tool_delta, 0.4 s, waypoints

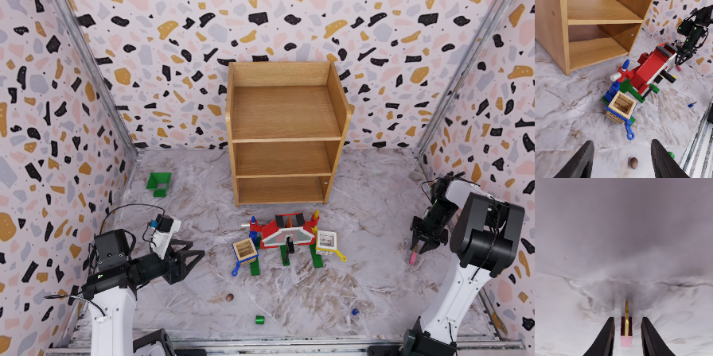R 485 861 440, -13 97 -23, 87 0 -49, 23. L -169 689 343, 72 38 57, 69 -35 -63, 50. Camera 883, 1 77 64, 100 -2 0

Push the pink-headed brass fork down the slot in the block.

R500499507500500500501 L500500500
